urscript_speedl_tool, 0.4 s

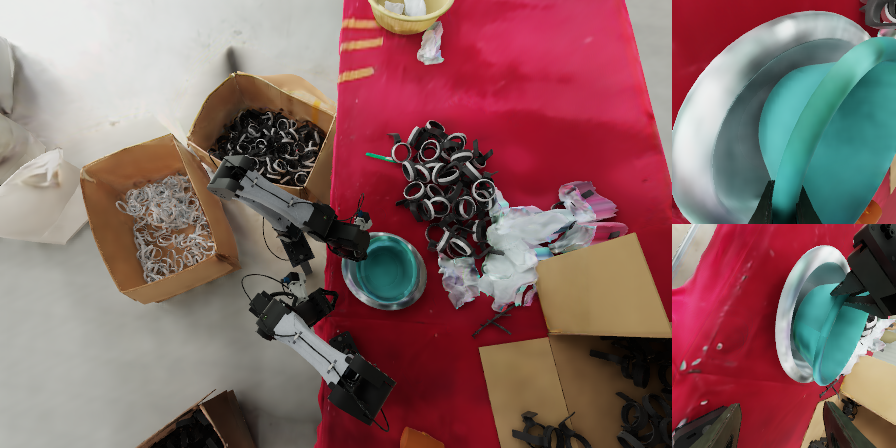R -21 960 80, 56 73 40, 60 -69 41, 58. L 82 1011 218, 52 84 -16, 77 -54 -35, 14. Camera 1103, 0 95 30, 100 0 0

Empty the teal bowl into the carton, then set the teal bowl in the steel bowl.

speedl(in_tool([0.000, 0.000, 0.000, 0.00, 0.00, 0.00]), a=5) # right
rq_move(93) # right
speedl(in_tool([0.000, 0.006, 0.012, -0.08, -0.01, -0.01]), a=5) # left
rq_move(255) # left
